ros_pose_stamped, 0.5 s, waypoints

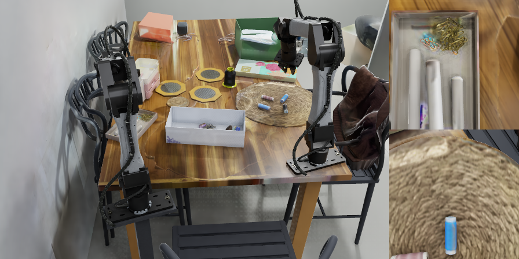R 395 -417 141, 24 -32 -91, -79 -61 1, 29. L 375 248 127, 36 -33 -87, -67 -74 0, 24. Camera -790 398 873, 76 -26 -60, -33 -95 -1
right_pose: {position: {x: 0.3951, y: -0.4172, z: 0.1414}, orientation: {x: 0.879, y: -0.429, z: 0.184, w: 0.094}}
right_gripper: {position: 0.0287}
left_pose: {position: {x: 0.3752, y: 0.2479, z: 0.1266}, orientation: {x: 0.902, y: -0.350, z: 0.235, w: 0.091}}
left_gripper: {position: 0.0244}

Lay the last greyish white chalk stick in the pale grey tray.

right_gripper: {position: 0.0300}
left_pose: {position: {x: 0.3761, y: 0.2447, z: 0.1424}, orientation: {x: 0.896, y: -0.351, z: 0.255, w: 0.098}}
left_gripper: {position: 0.0241}
